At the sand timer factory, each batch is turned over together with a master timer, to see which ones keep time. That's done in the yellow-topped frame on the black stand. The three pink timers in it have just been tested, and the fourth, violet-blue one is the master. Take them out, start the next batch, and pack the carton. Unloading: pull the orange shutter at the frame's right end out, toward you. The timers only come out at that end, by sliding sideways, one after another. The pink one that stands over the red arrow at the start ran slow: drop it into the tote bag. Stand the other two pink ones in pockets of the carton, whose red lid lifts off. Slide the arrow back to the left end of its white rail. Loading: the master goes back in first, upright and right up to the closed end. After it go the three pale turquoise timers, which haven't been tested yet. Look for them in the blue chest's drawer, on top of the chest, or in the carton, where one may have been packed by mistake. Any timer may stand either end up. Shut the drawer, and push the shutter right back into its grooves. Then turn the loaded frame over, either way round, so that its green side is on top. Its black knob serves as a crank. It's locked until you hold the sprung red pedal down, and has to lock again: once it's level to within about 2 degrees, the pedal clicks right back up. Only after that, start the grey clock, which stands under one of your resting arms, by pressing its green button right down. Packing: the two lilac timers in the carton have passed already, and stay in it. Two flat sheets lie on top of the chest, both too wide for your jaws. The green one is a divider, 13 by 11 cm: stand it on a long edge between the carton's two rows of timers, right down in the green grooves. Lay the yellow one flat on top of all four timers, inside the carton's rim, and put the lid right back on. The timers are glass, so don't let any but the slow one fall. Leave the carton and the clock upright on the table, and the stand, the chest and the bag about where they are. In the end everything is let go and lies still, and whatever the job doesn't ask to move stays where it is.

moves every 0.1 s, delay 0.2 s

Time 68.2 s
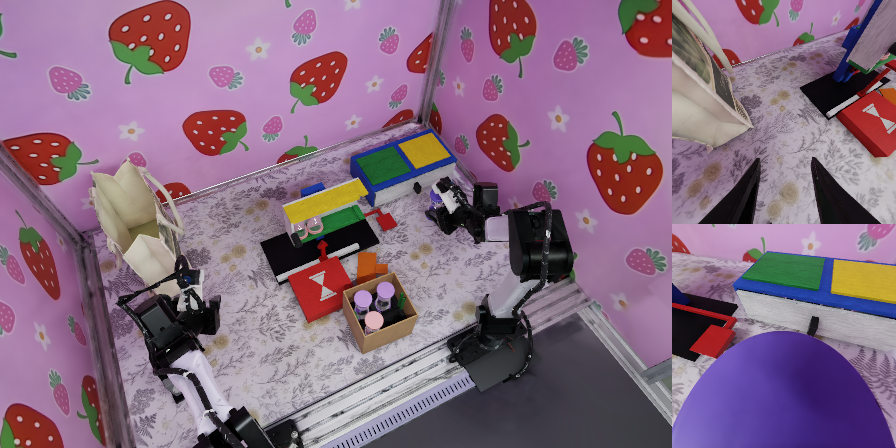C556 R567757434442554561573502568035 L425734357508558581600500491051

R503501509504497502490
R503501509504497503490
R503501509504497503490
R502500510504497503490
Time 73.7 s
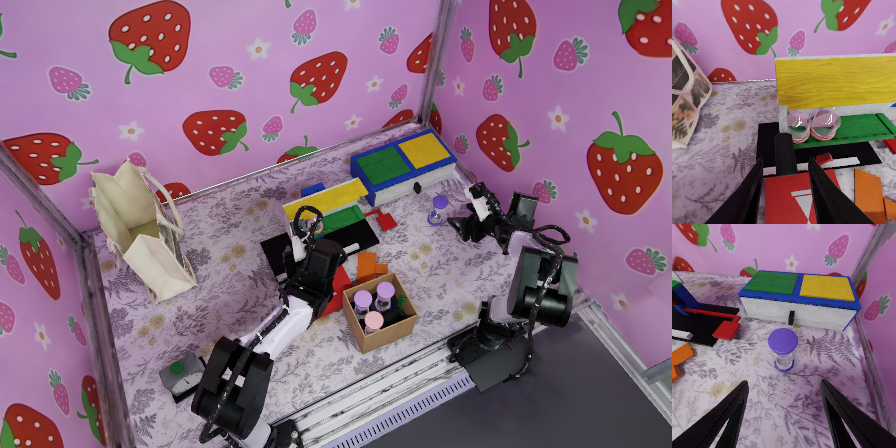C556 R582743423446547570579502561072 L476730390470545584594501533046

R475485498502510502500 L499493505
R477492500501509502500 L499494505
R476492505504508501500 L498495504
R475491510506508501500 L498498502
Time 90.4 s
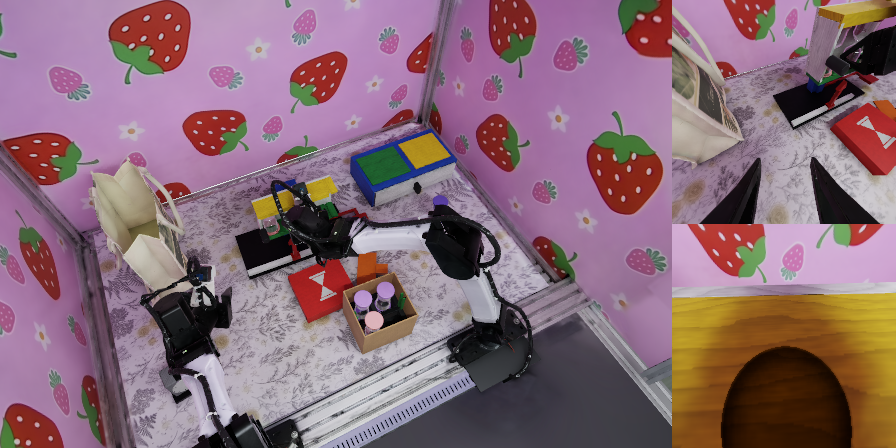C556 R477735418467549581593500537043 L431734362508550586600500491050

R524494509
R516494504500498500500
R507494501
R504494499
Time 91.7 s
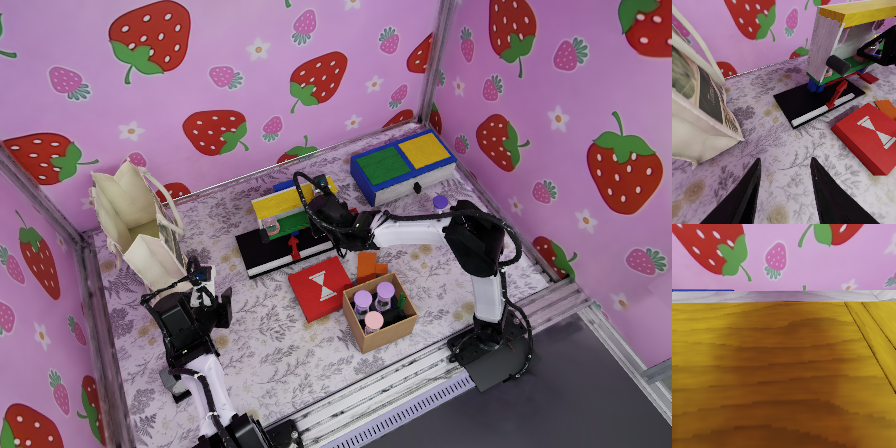C556 R488734422468551580593499538036 L431734362508550586600500491050

R501499503502499499490
R507499505
R513499507
R517499509
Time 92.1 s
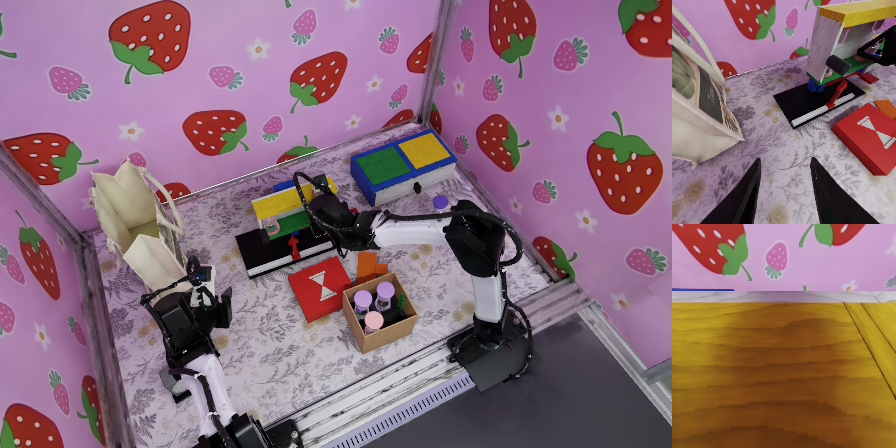C556 R488734422467551580592499539036 L431734362508550586600500491050

R519499510
R512500507
R509499506
R507499506
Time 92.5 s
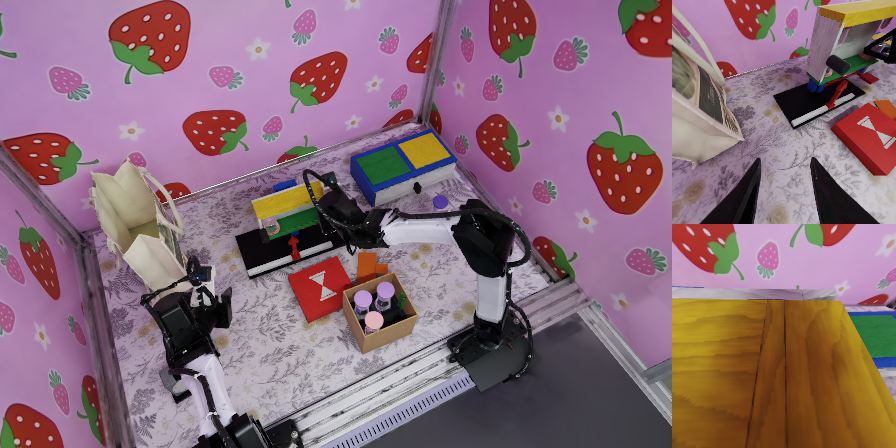C556 R495734424468551580592497538036 L431734362508550586600500491050

R508499506
R506499506
R504499505
R503499505
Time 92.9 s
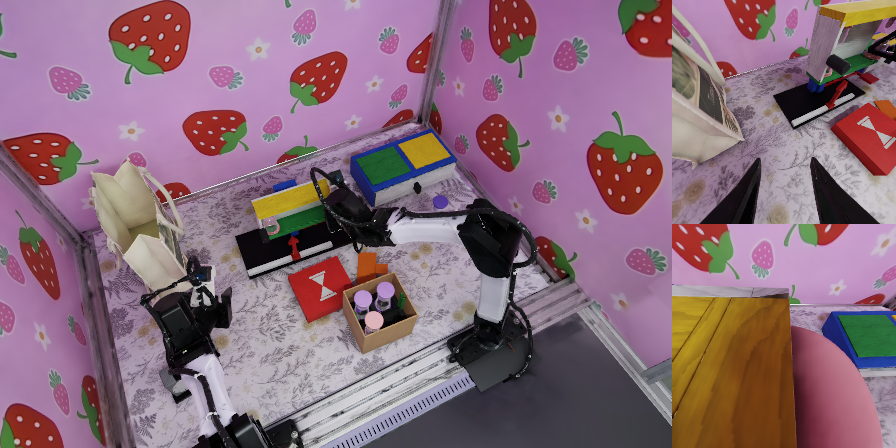C556 R498734426468551580592497539036 L431734362508550586600500491050

R505499505501501501490
R506499506
R506499506
R503498504
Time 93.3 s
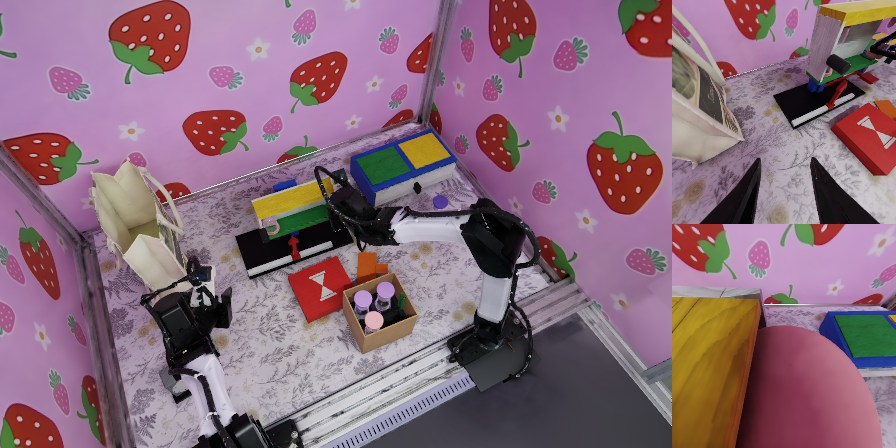C556 R500735427468551580592497539036 L431734362508550586600500491050

R500497503
R498497502
R498497502
R498497502
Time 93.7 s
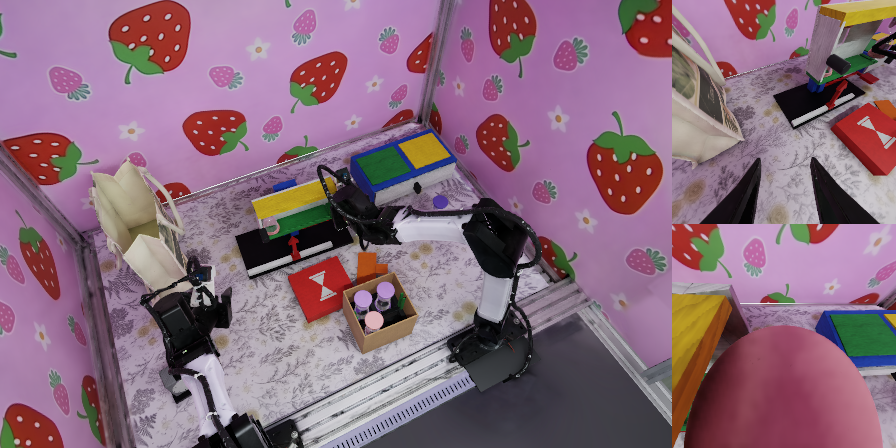C556 R502735428469551580592496538036 L431734362508550586600500491050

R498497502
R498497502
R499498501
hold
hold
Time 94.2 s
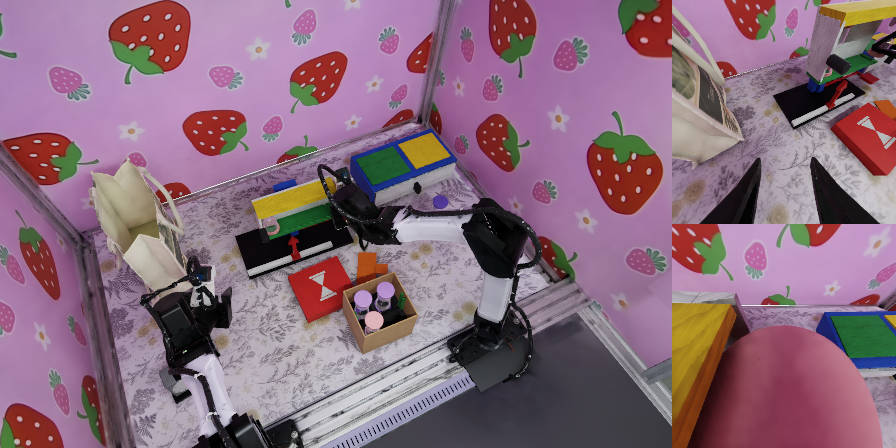C556 R502734428468550580592497538036 L431734362508550586600500491050

hold
hold
R509499496500494503490
R517497493500487505490
R526497485501481504490
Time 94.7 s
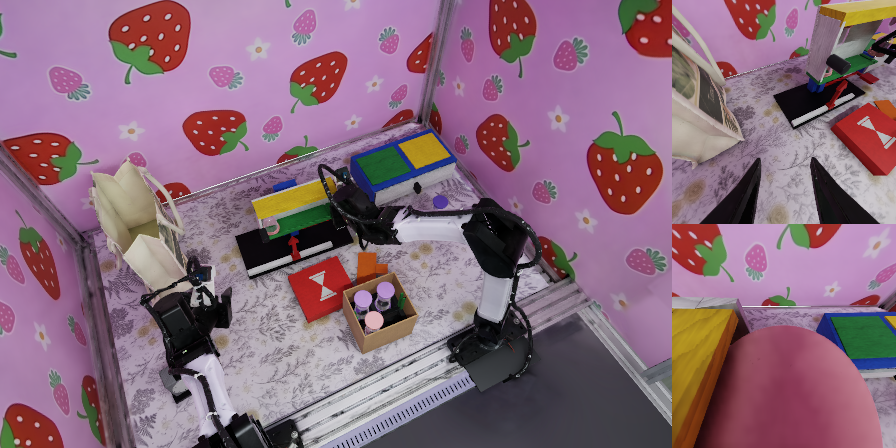C556 R502734428468550580592498539035 L431734362508550586600500491050

R524493479504476504490
R511493480504478503490
R504497475504476501490
R500501473503473500490
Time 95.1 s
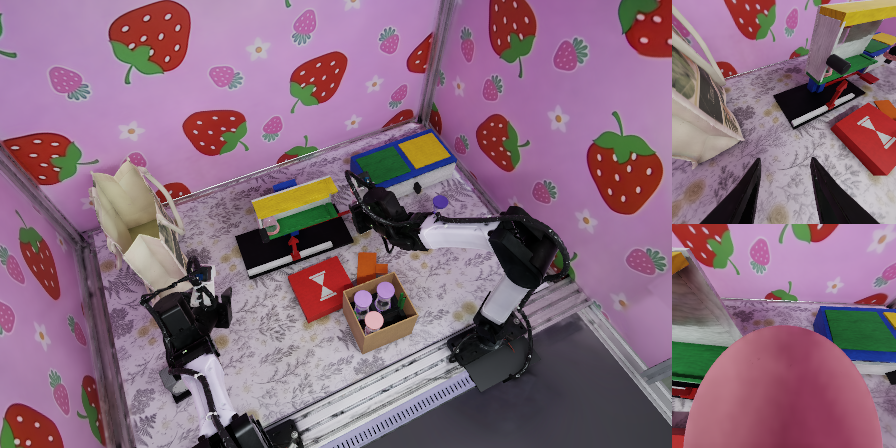C556 R514735424456550575586500551035 L431734362508550586600500491050

R496504467502472499490
R489503465502471499490
R474501462502470500490
R466502461502470500490
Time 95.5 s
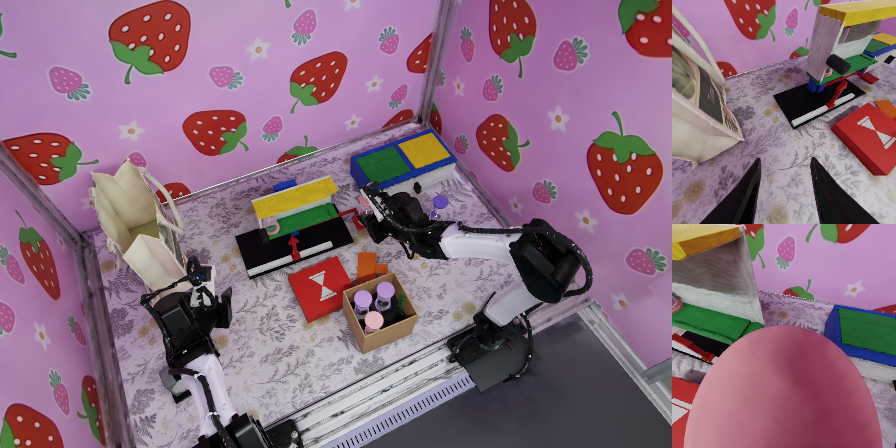C556 R517736416441549564573499568035 L431734362508550586600500491050

R461504461501470500490
R457506460501470500490
R464508469500476499490
R463507470500476499490
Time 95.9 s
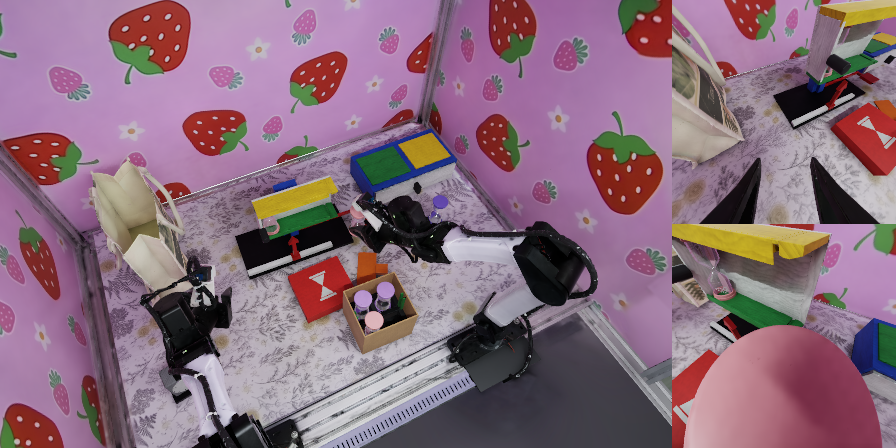C556 R510736407426547548553497585035 L431734362508550586600500491050

R460504471500475501490
R465501476500479502490
R469507476499478501490
R474509477499478501490
